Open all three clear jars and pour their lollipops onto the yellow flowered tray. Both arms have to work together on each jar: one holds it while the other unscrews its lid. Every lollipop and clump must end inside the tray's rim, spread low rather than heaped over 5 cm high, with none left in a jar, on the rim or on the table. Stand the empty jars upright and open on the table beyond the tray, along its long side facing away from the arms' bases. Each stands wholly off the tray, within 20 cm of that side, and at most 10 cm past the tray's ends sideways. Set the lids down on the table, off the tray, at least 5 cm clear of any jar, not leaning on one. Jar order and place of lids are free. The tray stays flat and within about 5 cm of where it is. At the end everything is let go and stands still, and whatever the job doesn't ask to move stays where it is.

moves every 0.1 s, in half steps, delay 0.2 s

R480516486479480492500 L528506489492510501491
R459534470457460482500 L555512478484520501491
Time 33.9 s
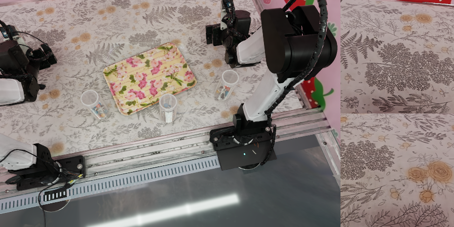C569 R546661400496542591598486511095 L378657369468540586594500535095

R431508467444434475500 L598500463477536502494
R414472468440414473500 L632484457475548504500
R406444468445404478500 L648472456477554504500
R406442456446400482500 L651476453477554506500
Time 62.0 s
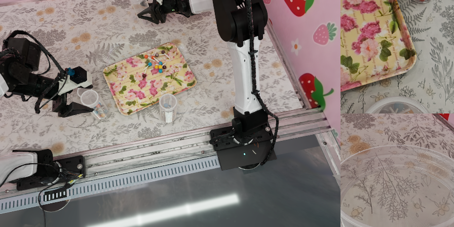C569 R469657412406531515516499599055 L438651319570571508513498401077

R491512496505486517490
R493508493504488513490
R496506491500488510490
R498506491499490508490
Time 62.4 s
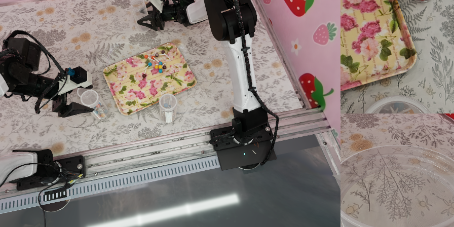C569 R467664413404524512512500599055 L438651319570571508513498401077

R499506492497492506490
R499506492495492503490
R499506492495492503490
R499506492495492503490
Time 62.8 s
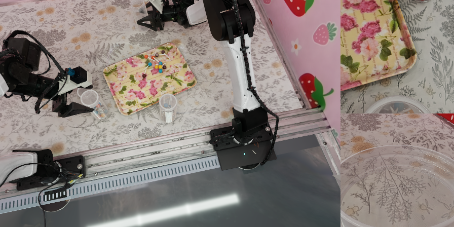C569 R467664413403522511511499599055 L438651319570571508513498401077

R499506492495494503490
R499506492496496501490
R499506492
R499506494
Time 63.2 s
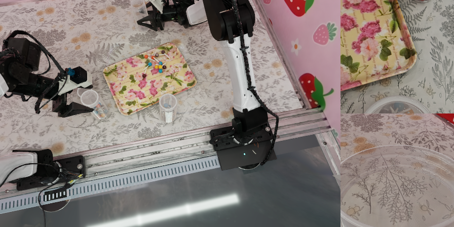C569 R467664413403521509509499600055 L438651319570571508513498401077

R499506496
R499506496
R501504496
R500504498
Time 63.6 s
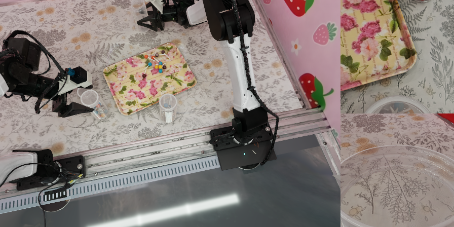C569 R467664412402521508508499600055 L438651319570571508513498401077

R500504498496500499540 L500500500500500500464
R500504498498500500540 L500500500500500500464
R500500500500500500528 L500500500500500500480
R499482504508500503500 L500500500500500500486
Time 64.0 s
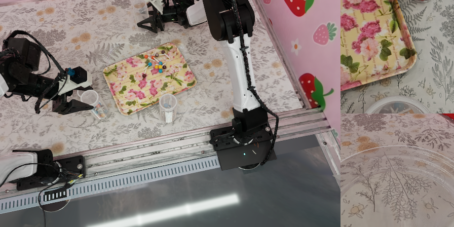C569 R467666412403522508508503600080 L438651319570571508513498401058

R499472506511500504500 L500500500500500500486
R497472506511500504500 L500500500500500500486
R497474506511500504500
R497476504509500504500 L500500498
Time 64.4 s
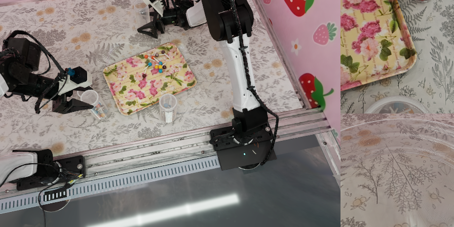C569 R468668411403523507508505599094 L438651319570571508513498401056

R499480504506498503500
R506472499 L499496492496500499490
R513462496500498500500 L498492487492500499490
R526438493498496500500 L504452501500502498490
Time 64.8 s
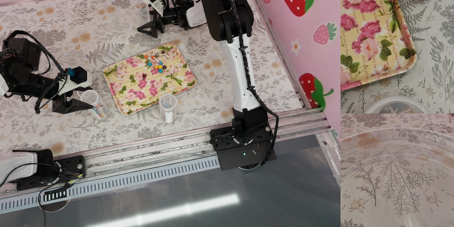C569 R467668412403522507508503600094 L438651319570571508513498401056

R538420491 L509412516507502497490
R557406490496496497500 L549396531511518494490
R568404486 L587402536512532492490
R577412469496494497500 L620430534504546491490
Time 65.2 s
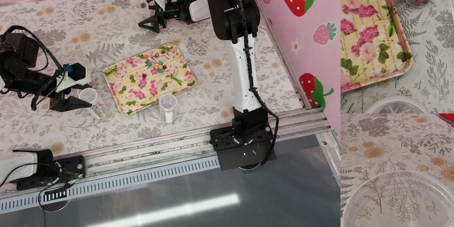C569 R470658411402521507507503600094 L439645320570571507511499401056

R579420456496492497500 L633450539498548487490
R572444418496488497500 L636452544499550486490
R564464386496486497500 L639446542501554484490
R556484352495482495500 L639442542503556482490
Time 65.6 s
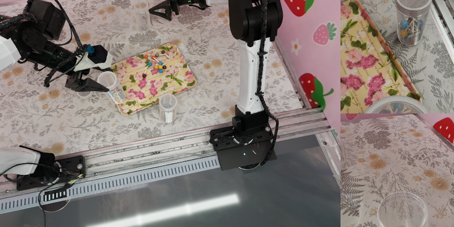C569 R482642409403521507507500600094 L458635326571570491485503401056

R552490341497480495500 L637442538503558482490
R553490335497478495500 L619452538505546485490
R556490331494478497500 L599462537505534485490
R556490327492478497500 L552476518500520490490
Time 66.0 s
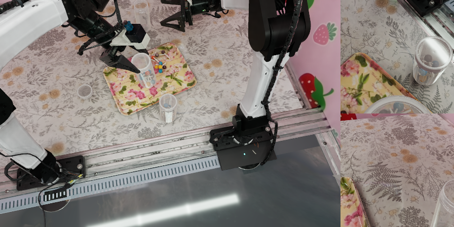C569 R491638388403524500500500600094 L482627336570567474458509410056

R555490323492478497500 L522484504498510491490
R553486325490480498500 L503492492493506495490
R552482327490480500500 L503492494495504495490
R544484364490486500500 L505492497495504493490
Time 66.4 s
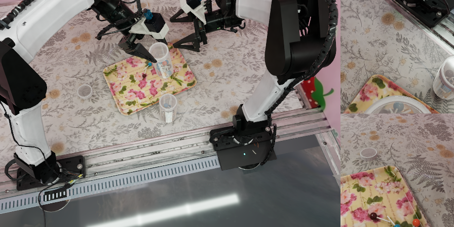C569 R500635364404528492491497600094 L491625340568566469449513415056

R533486400489492502500 L506490499498502491490
R518490438489496502500 L506492501497502493490
R509494461487496502500 L506496503
R504496476487498502500 L504498503
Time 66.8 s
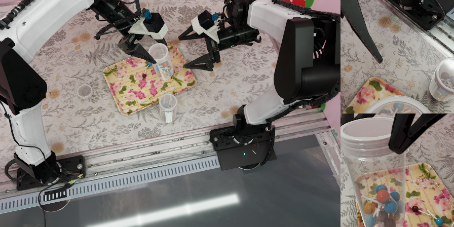C569 R506633346405529487485495599094 L491624339569565467448512415056

R503496482486498501500
R503496486486500501500
R503498486486500501500
R502498490486500499500
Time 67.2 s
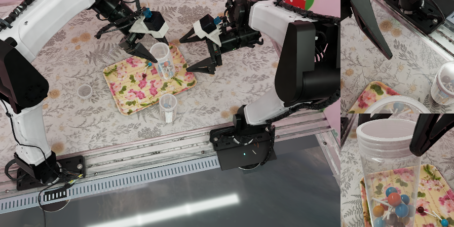C569 R506633344405528486483494598094 L492623339570563466448513416056

R501498492488500500500
R501498494490502500500
hold
hold
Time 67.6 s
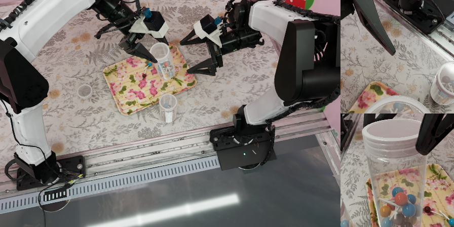C569 R507633343405528484483499599094 L492623339570563466448513416056

hold
hold
R487500502502496502500
R477504502504492503500
R459510501506482503500
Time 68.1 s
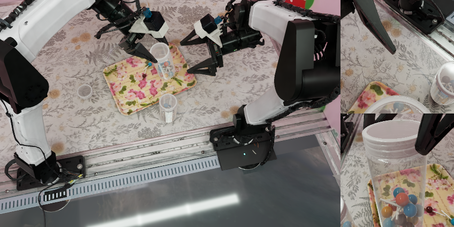C569 R507633342405527484484501599094 L492623339570563466448513416056

R443518498508476503500
R455514502508480503500
R457510504509482504500
R460506507511484504500
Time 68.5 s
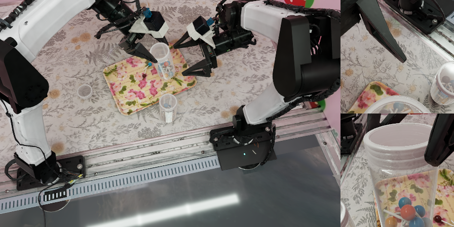C569 R502635341407526476476502597094 L492623339570563466448513416056

R455508502509480506500
R467506504509486504500
R473506505508488503484
R475504504509490504484
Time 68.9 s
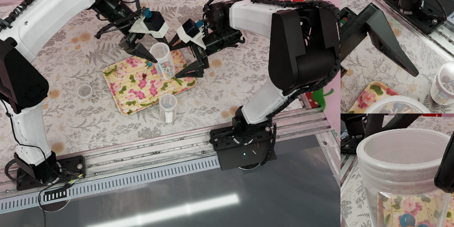C569 R496636340409526468467501594094 L492623339570563466448513416056

R473504501508488503491
R473506501508488503500
R475506502506488503500
R475506502506488503500
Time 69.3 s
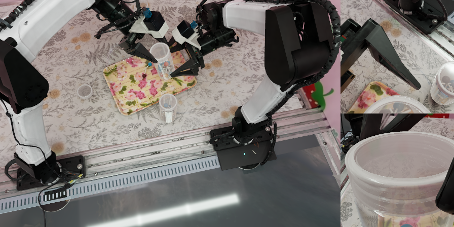C569 R493637339410525464463501593079 L492623339570563466448513416056

R478504500508490503500
R484502499506492503500
R488500500508494503500
R489500502508496503500
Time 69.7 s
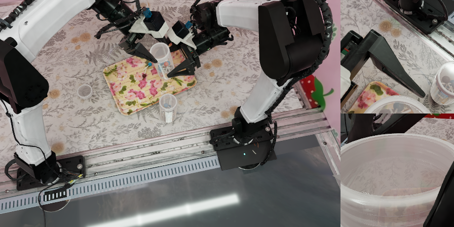C569 R491638339412525460459502591079 L492623339570563466448513416056

R491500502506496503500
R491500502508496503500
R491500502508496503500
R491500502506496501500
R493502503
R497502504
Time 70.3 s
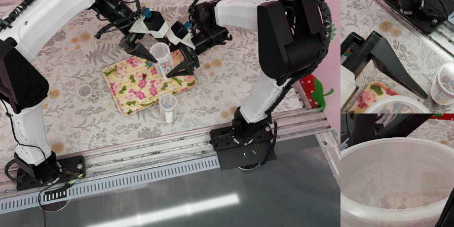C569 R490638339412525459458501591079 L492623339570563466448513416056

hold
hold
hold
hold
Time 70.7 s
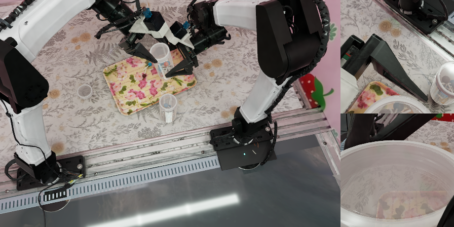C569 R489638339412525459457499590079 L491624339570563466448512416056

R500502500500502500462
R500502500500502500461
R502502498500500500479
R502500498500500500487
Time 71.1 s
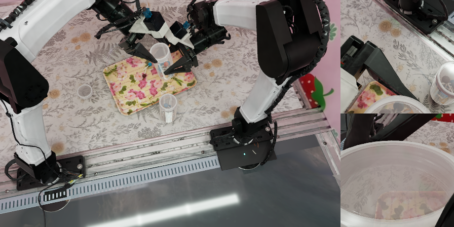C569 R489638340412525459457498590058 L491624339570563466448513416056

R503500496498500500487
R503500496498500500487
R499500504498502500490 L502498502498498498490
R496500509498504500490 L505498505
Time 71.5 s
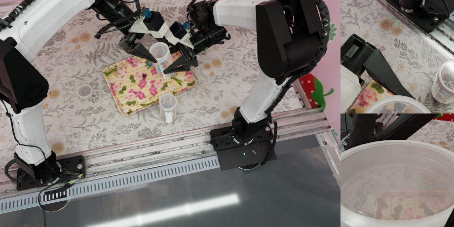C569 R489638340412525459457498590054 L491624340570564467448513416056

R491496525500518500490 L512494514497484493490
R485492538502530500490 L516490523496470491490
R486476540501550504490 L516482523490452488490
R487456546503566507490 L517470530488438486490
R492460545501576506490 L513470529486430487490
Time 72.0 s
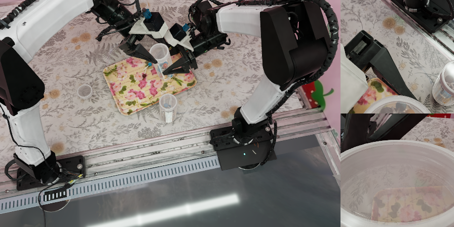C569 R489640340410525466464499593054 L491626340572562470454511412056

R496468544501582504490 L510472532486428489490
R501478547499588504490 L506476532485428493490
R506484554500590502490 L501476537485426495490
R509488561502590500490 L499476536486424497490
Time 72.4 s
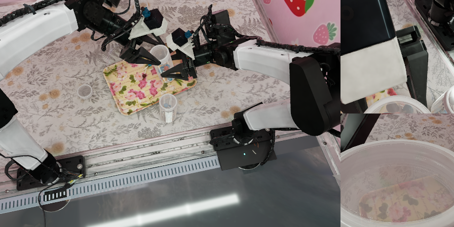C569 R490640339404527492492501600054 L491626339580558486482501402056

R517492562502592500490 L495478536486422499490
R520488559506590503490 L492480533487424502490
R522476557511590506490 L493486529489426504490
R511466541514566511490 L498484520496444501490
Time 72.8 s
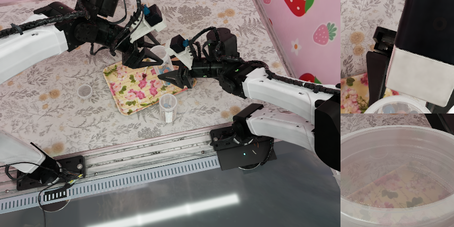C569 R490642339408532522524502597054 L490626340580560506515490402056

R500460522514544513490 L503482515500462500490
R504460525512532514490 L503474515505476497490
R503460527512526514490 L501468516507484497490
R507460530512520514490 L499458518509488496490
